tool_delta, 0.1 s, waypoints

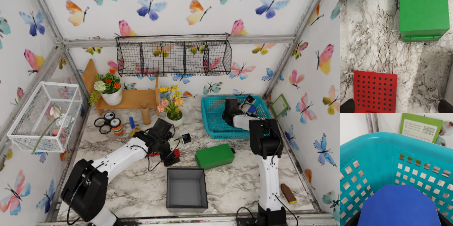R 445 823 709, 81 33 48, 52 -1 -86, 72. L 15 764 424, 50 83 26, 25 14 -96, 91. Camera 886, -1 76 65, 100 1 0

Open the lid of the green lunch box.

R501500500500499499499 L555510526507496496501
